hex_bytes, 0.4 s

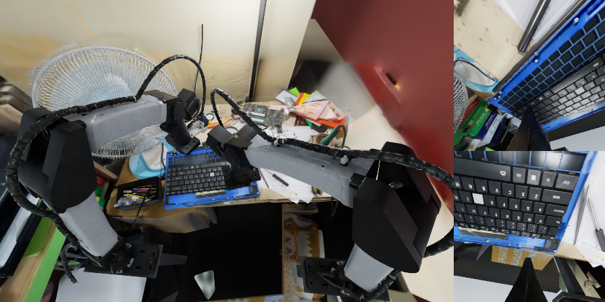R 20 559 212, -2 100 3, 97 1 23, 0. L -159 563 336, 2 100 3, 78 1 -62, 0. Camera 623, -3 86 51, 100 4 0

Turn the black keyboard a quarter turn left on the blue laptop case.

80B7D688E7E07D47F8FFF81380286D8017DD801FFF
